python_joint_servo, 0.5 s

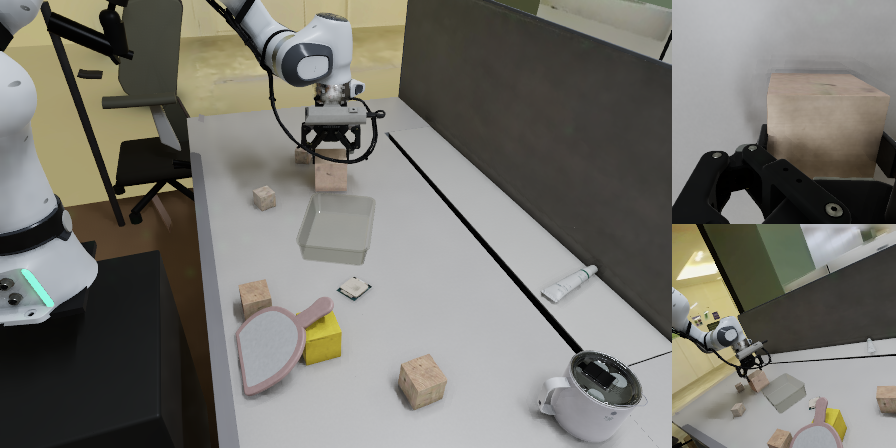R joints 41 44 -14 -102 21 145 -61, 578 297 66, -1 0 -100, -96 29 1, 81. Camera 283 -641 607, 25 76 -60, 95 -31 1
arm.servo_j([0.713, 0.771, -0.250, -1.784, 0.358, 2.523, -1.063])
arm.gripper.move(0.081)

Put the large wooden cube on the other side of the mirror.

arm.servo_j([0.732, 0.695, -0.277, -1.826, 0.351, 2.489, -1.055])
arm.gripper.move(0.041)
